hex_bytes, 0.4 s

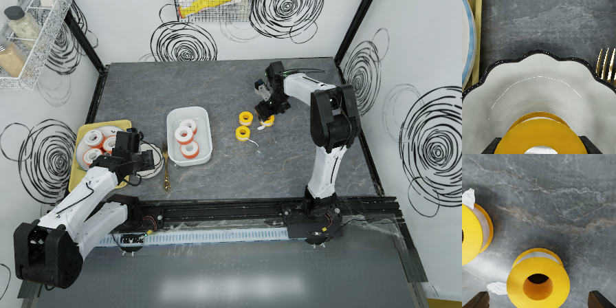R 151 789 592, -13 97 20, 85 0 52, 81. L -322 789 385, -9 86 51, 99 0 16, 57. Camera 841, 0 89 46, 100 0 0

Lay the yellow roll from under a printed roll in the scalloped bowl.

8008008008008008001C38058007FE800800800D07
